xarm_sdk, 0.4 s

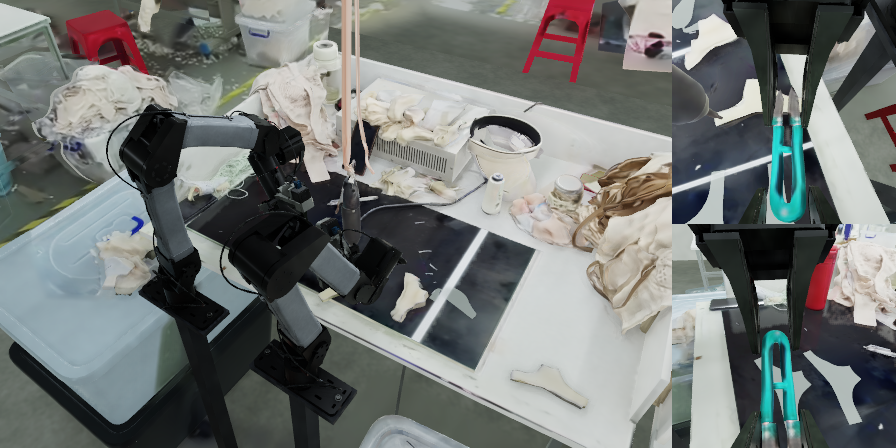R 227 -46 115, 33 93 -17, 94 -33 5, 25. L 240 15 135, -11 -65 -76, -97 25 -7, 27. Camera -423 -553 944, 60 43 -68, 58 -82 0
right.set_servo_cartesian([226.7, -45.6, 115.3, 164.8, -79.7, 85.7])
right.set_gripper_position(227)
left.set_servo_cartesian([240.2, 14.9, 135.4, -174.9, -40.7, -107.7])
left.set_gripper_position(253)

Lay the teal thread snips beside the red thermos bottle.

right.set_servo_cartesian([226.5, -45.7, 115.2, 165.1, -79.6, 85.4])
right.set_gripper_position(188)
left.set_servo_cartesian([240.7, 15.2, 135.9, -174.5, -40.8, -107.9])
left.set_gripper_position(118)
